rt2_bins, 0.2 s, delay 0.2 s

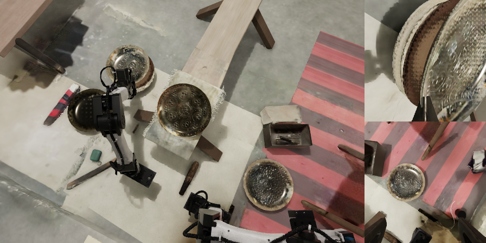R 116 -456 472, 28 -40 -87, -83 -56 -1, 94. L 392 464 140, 47 32 -82, 68 47 57, 3. Camera 67 -32 1218, 24 13 -96, 47 -88 0

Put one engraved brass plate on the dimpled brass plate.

0 128 128 128 128 128 128 0 125 126 124 124 133 128 255
